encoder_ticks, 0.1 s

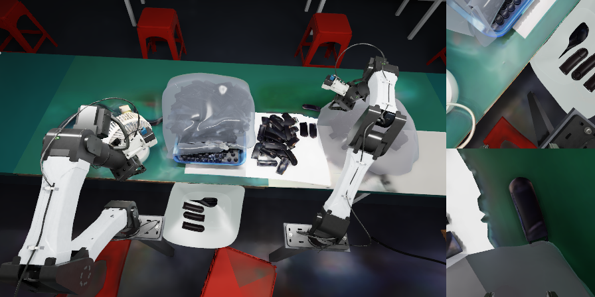R joints -20 143 137 -74 -23 -80, 513 -423 95, 29 31 -91, 87 -49 11, 36. L joints 1 49 62 -87 18 47, 137 260 212, 26 -31 -91, -75 -66 0, 41. Camera -154 9 842, 50 1 -87, 5 -100 2
1826,3674,3607,1210,1785,1142,36,2058,2603,2748,1059,2252,2586,41

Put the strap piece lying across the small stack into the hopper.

1830,3710,3624,1224,1763,1164,35,2058,2603,2748,1059,2252,2586,41
